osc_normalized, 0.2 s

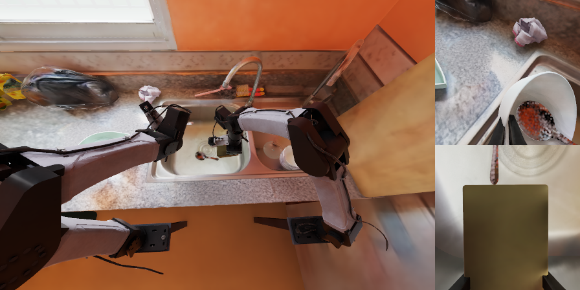R 349 -44 109, 2 -5 -100, 100 -6 2, 57. L 384 267 263, 68 51 -53, 61 -79 2, 5. Camera 62 56 741, 44 -4 -90, -4 -100 2

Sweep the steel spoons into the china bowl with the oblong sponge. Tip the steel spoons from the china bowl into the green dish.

[-0.011, 0.006, -0.007, -0.014, 0.020, -0.006, 0.65, -0.078, 0.170, 0.114, -0.002, -0.001, 0.061, 1.00]
